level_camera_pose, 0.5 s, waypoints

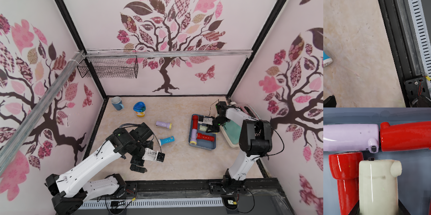R 323 810 479, -32 94 6, 27 3 96, 37. L -71 660 218, 33 94 -3, -26 6 -96, 93. Camera 879, 0 76 64, 100 0 0
R581702370468594506527503596037 L482665305533594497474506404093

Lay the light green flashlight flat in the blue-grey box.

R579714371468594509528500596015 L482665305533594497474506404094
